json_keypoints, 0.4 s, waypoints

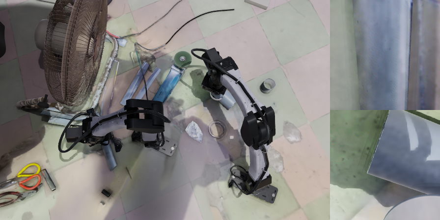R 290 90 100, 3 2 -100, 0 -100 -2, 5. L -84 441 39, 12 11 -99, 73 -68 1, 58. Camera -189 85 1258, 26 12 -96, 42 -91 0
{"right": {"points": [286.4, 87.9, 219.4, 289.8, 102.4, 99.7, 289.9, 77.5, 99.3]}, "left": {"points": [-98.4, 427.0, 157.6, -55.3, 413.8, 39.7, -112.6, 467.5, 38.9]}}

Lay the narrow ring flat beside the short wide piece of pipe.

{"right": {"points": [395.5, -0.9, 206.1, 397.8, 9.9, 86.1, 399.0, -10.1, 86.0]}, "left": {"points": [-98.4, 427.2, 157.6, -55.5, 414.3, 39.6, -112.3, 467.5, 38.8]}}
